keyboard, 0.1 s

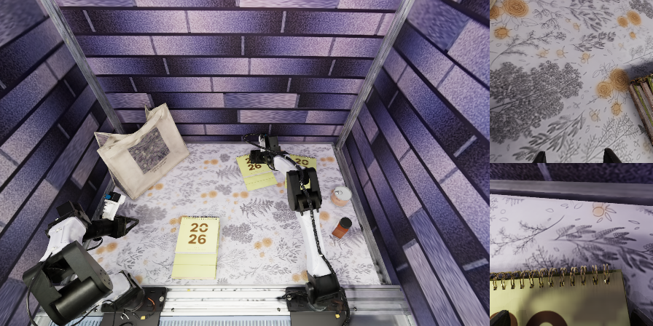R 77 858 756, -33 69 64, 94 23 24, 85. L -415 775 357, 44 71 55, 90 -32 -31, 43. Camera 882, 1 77 64, 100 -1 0

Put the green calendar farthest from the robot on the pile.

R> a13 s5 q1 L> x1
